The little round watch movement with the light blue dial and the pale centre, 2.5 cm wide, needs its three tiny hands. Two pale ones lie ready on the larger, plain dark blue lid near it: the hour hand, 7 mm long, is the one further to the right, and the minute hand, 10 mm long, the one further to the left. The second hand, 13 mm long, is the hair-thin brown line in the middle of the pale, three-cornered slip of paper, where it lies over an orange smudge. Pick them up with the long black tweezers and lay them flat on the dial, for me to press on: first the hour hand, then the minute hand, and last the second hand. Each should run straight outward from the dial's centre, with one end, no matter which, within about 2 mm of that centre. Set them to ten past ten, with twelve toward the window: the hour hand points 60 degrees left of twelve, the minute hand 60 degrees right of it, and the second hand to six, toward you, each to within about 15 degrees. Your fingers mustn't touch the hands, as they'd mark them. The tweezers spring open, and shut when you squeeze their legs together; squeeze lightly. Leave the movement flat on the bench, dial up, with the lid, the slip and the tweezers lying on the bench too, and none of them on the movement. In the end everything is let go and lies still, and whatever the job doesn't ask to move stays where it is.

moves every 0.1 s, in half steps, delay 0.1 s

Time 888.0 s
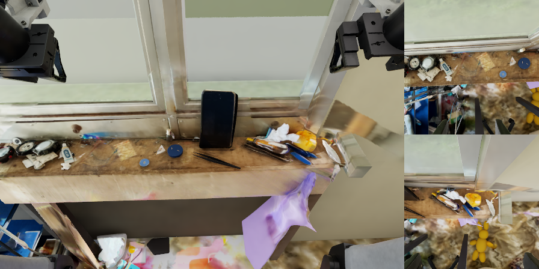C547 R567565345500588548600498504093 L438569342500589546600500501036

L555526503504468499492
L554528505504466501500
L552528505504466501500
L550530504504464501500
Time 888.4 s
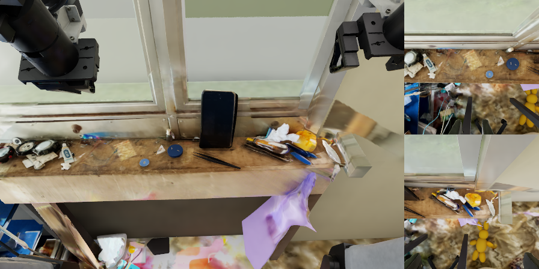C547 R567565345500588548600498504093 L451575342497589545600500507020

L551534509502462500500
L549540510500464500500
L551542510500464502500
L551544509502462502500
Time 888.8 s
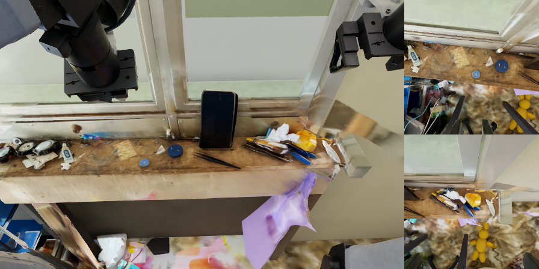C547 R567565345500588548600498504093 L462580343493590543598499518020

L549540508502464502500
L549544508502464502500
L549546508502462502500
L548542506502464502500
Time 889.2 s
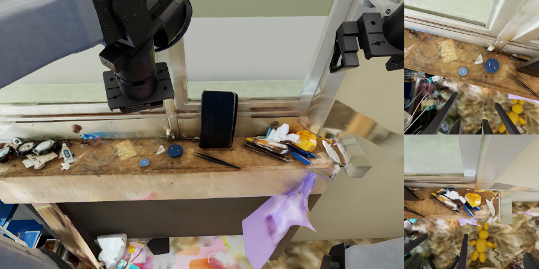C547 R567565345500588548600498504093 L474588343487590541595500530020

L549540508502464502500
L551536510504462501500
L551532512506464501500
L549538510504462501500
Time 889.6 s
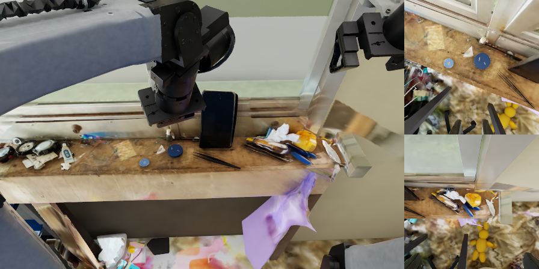C547 R567565345500588548600498504093 L485597344482591536590500543020

L547542510504462503500
L545540511504462503500
L543546509502460502500
L541550508501458504500
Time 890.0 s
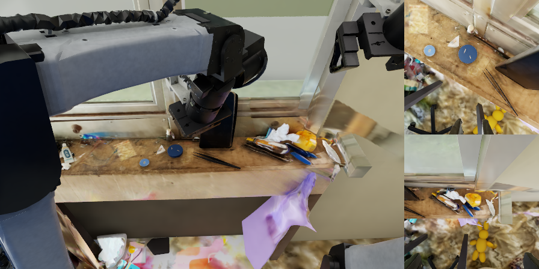C547 R567565345500588548600498504093 L495605346478592533582499557020

L533546507499460504500
L528554504497458505500
L520556500495458505500
L515550497494462507500
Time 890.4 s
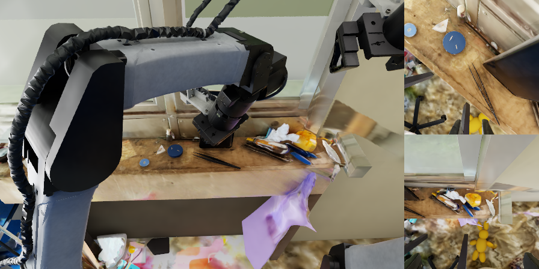C547 R567565345500588548600498504093 L504614349474592529570497571020

L507548493493466507500
L500540490493468507500
L496536489491472506500
L492530488491476506500
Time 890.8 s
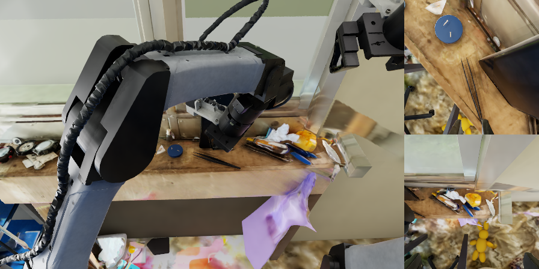C547 R567565345500588548600498504093 L508622350471593525558496581020

L490528488491480506500
L487518485490484508500
L485516485490486508500
L484516487490488508500
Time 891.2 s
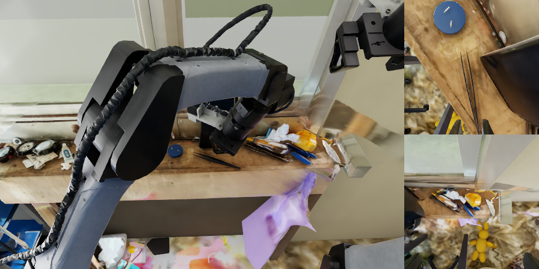C547 R567565345500588548600498504093 L510626351471593522551496586020

L482520486490488510500
L482522488490486510500
L482520488490488510500
L480512488490490510500
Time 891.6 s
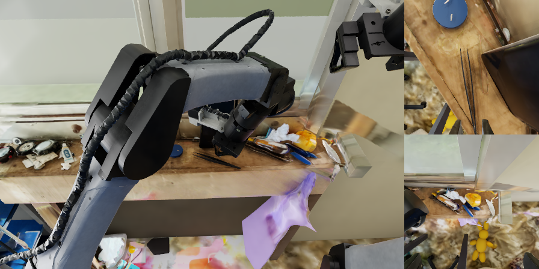C547 R567565345500588548600498504093 L511628351470593520547496588020

L478506487492492511500
L476504487492494511500
L474504487492496511500
L474504487490496510500
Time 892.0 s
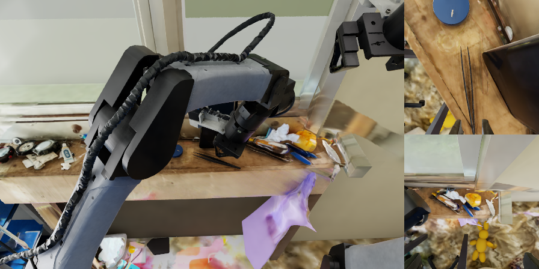C547 R567565345500588548600498504093 L511629351470594519545496589020

L476504487490496510500
L476504487492498511500
L484502489494498509500
L491500492497500505500
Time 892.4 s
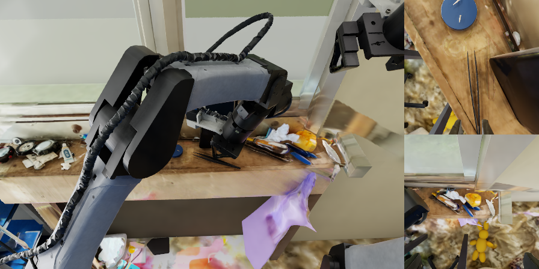C547 R567565345500588548600498504093 L509630350467593516544500590020

L495500495
hold
hold
hold
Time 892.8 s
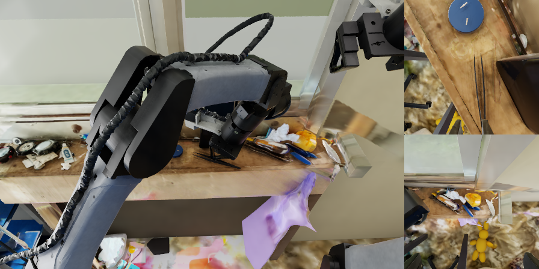C547 R567565345500588548600498504093 L508630349466593515543502590020

L510502502500498498500
L520506504499496496500
L527518506497494493500
L528526502496492491500
L523528497493492493500
L519520496495494493500
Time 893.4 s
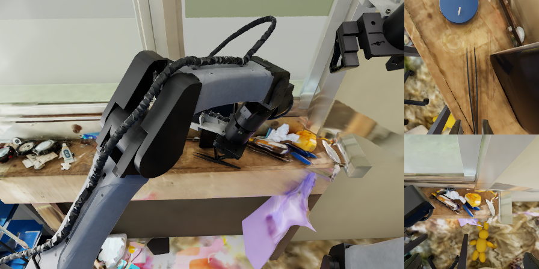C547 R567565345500588548600498504093 L511632350467593513541502591020

L518516500498494491500
L515516499500496492500
L514518501500496492500
L512518500500496492500
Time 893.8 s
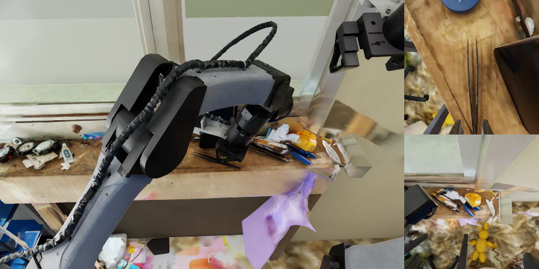C547 R567565345500588548600498504093 L512634350468594511538503592020

L508522500499498494500
L507524497
L504524499
L504520499
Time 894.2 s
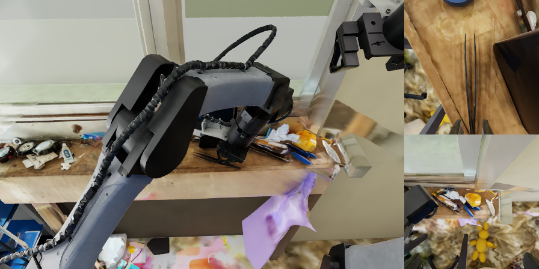C547 R567565345500588548600498504093 L513636350469595511538502593020

L504518499
L502516498
L502514498
L503514496
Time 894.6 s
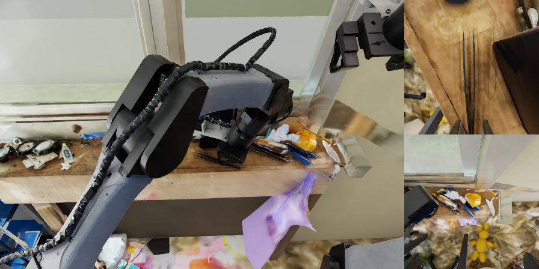C547 R567565345500588548600498504093 L513637350470595511538501593020

L503512496
L502510498
L502506500
hold
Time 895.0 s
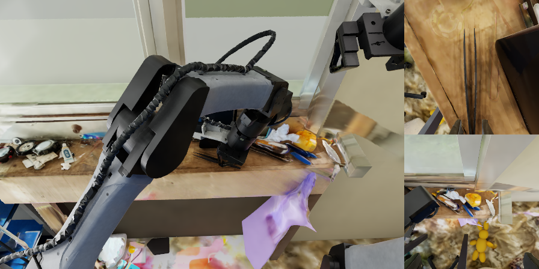C547 R567565345500588548600498504093 L513638350471595510537501593020

hold
hold
hold
L498500500500500502488
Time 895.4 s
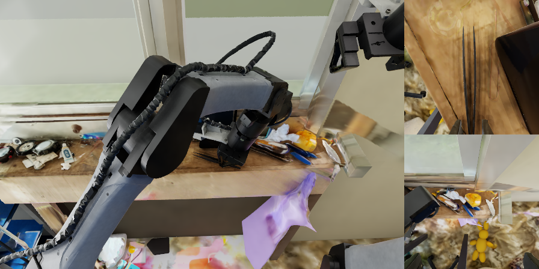C547 R567565345500588548600498504093 L513638350471595510537501593020

L498500500500500502488
L498498500500500502495
hold
hold
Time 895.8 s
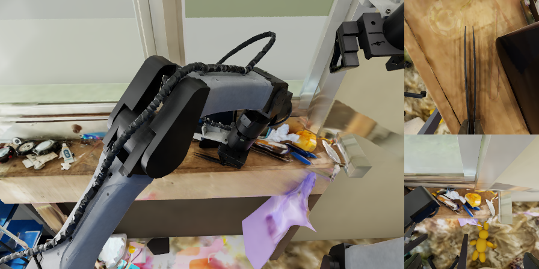C547 R567565345500588548600498504093 L513639350471595510537502593007

hold
hold
hold
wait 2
L502496502
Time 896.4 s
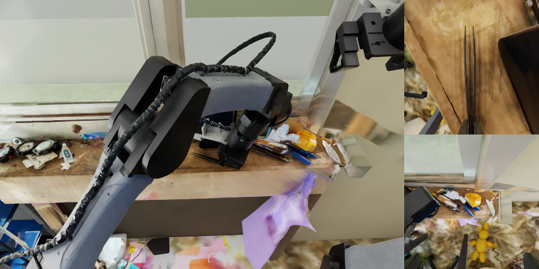C547 R567565345500588548600498504093 L513639349470595509537503593007

L502498502
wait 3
L502496502
L502492502
L502484502
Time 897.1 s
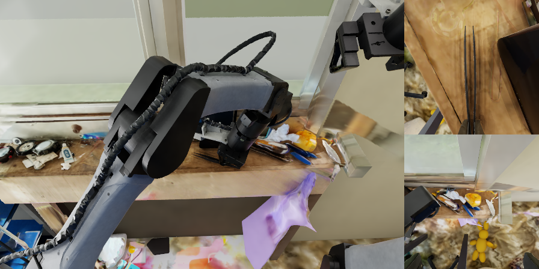C547 R567565345500588548600498504093 L513638350470595510537502593007

L500478500
L498474500
L496472497
L496472497
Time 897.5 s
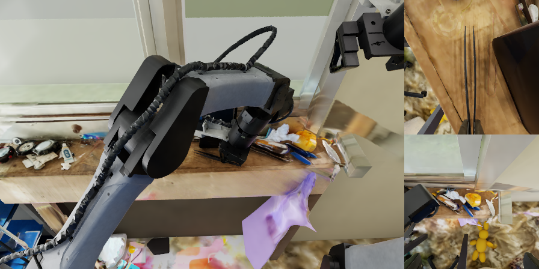C547 R567565345500588548600498504093 L514636350471595510537502593007

L496474497
L488474498499504496500
L480474496498510491500
L464470495495520487500
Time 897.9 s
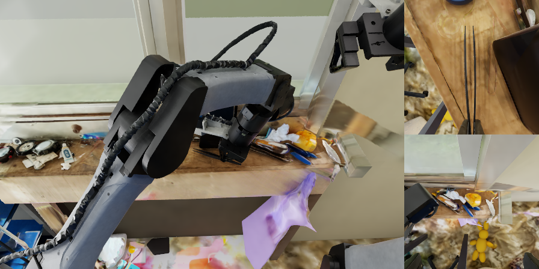C547 R567565345500588548600498504093 L513635349469595509538504593007

L458460495492528478500
L461454500494532470500
L471458504496534469500
L483468503498530471500
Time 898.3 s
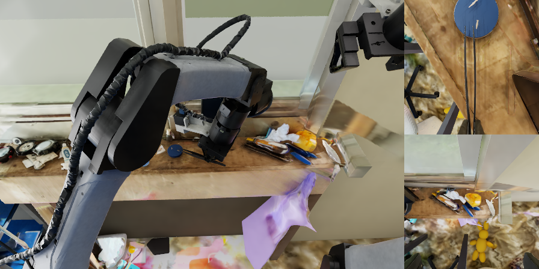C547 R567565345500588548600498504093 L502632348474597505546507589007

L491478502497528475500
L496482501499526477500
L500482500500520482500
L506486501501514484500
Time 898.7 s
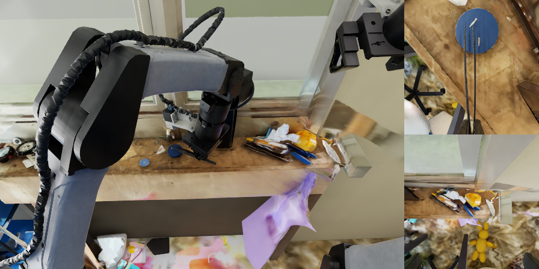C547 R567565345500588548600498504093 L498631348482598504555507583007

L514492503503510486500
L514494501504508489500
L510496500504506489500
L510498502504504489500
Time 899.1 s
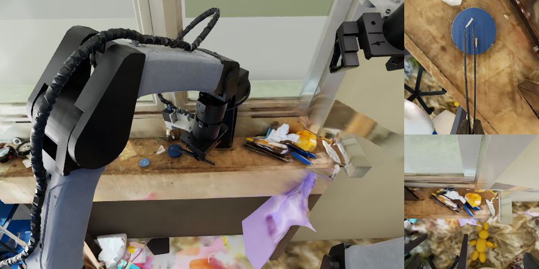C547 R567565345500588548600498504093 L498631348485599504558506581007

L510498502504504489500
L511496504504502491500
L509494504504502491500
L508492502504502491500
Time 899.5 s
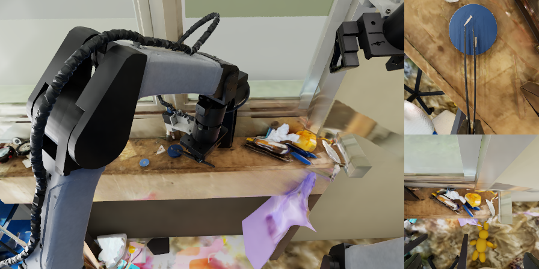C547 R567565345500588548600498504093 L498633348486599504559506581007

L508492502504502491500
L508492502504502493500
L508488502504502493500
L508488502504502491500
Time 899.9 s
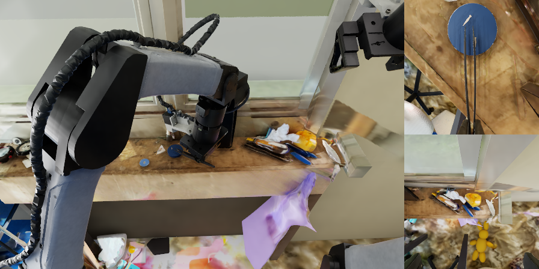C547 R567565345500588548600498504093 L498633348486599504559505581007

L508488502504502493500
L506488501503502495500
L505490503
L502496502
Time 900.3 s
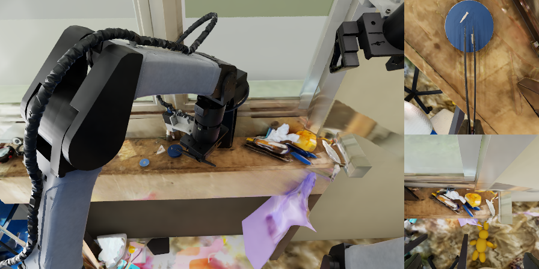C547 R567565345500588548600498504093 L499632348489599505560503580007

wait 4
L500504500
L500506500
L500508500
L500508498
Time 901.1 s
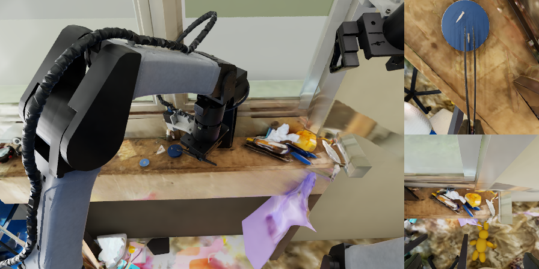C547 R567565345500588548600498504093 L499632348489599506560502580007

L500510498
L500512498
L500512498
L500512500
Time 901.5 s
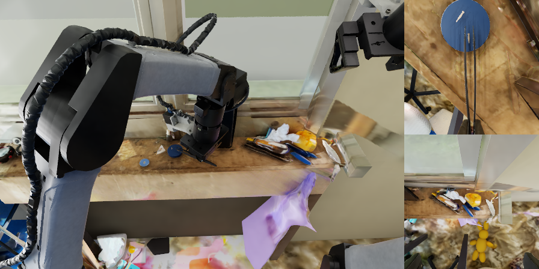C547 R567565345500588548600498504093 L499633348490599506560502580007

L500512500
L500510500
L500510498
L500508498
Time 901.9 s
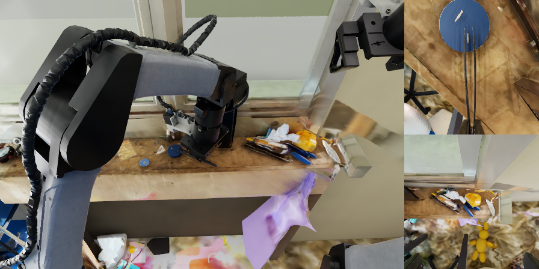C547 R567565345500588548600498504093 L499633348490599506560501580007

L498508498
L498508498
L498508498
L498508498
L500508498
L500508498
L500506500
L500506500
L500506500
L500506498
L500504500
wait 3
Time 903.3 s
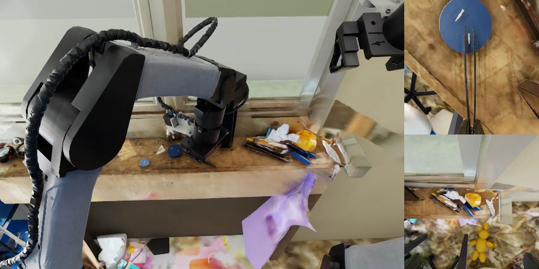C547 R567565345500588548600498504093 L499634348489599506560502580007

hold
L500500500
L500502500
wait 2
L500502500500500500495
L500502500500500500495
L500502500500500500495
hold
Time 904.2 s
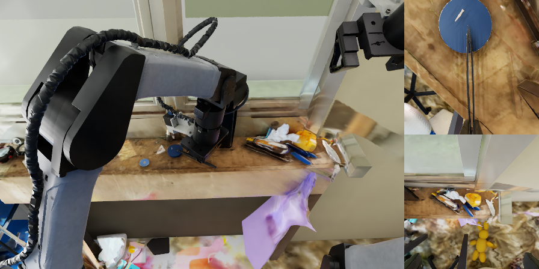C547 R567565345500588548600498504093 L499634348489599506560502580004

hold
L500502500500500500509
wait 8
L498498500
L498496500502500502500
L500490498
L498484500503500505500
L496478501
L496472501
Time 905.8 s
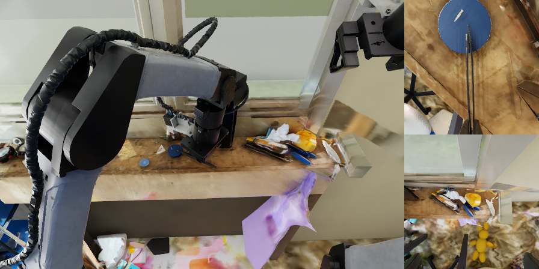C547 R567565345500588548600498504093 L499634348489599506560502580005

L498470502
L499468504
L515472505507490506500
L529476506509484508500
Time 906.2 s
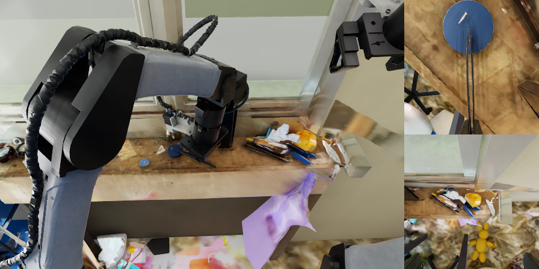C547 R567565345500588548600498504093 L499633348488599505559503580005

L551486509510474512500
L554496507509468516500
L546498505509464518500
L518492500507472516500
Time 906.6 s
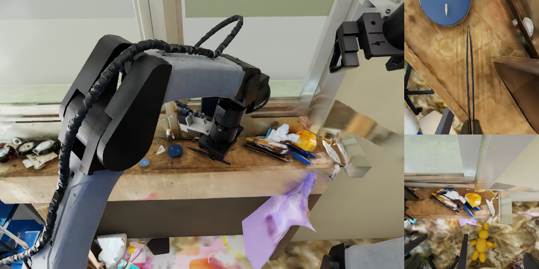C547 R567565345500588548600498504093 L509634350483598508552502586005

L506490499505474513500
L502490500505478513500
L509492504506480511500
L504494501504486511500
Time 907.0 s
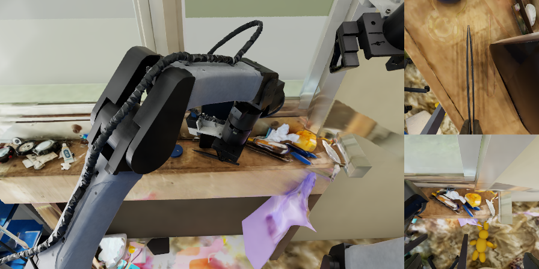C547 R567565345500588548600498504093 L513636350478597508541502591005

L499494496502490509500
L493494496503494507500
L492492498503496505500
L492496498
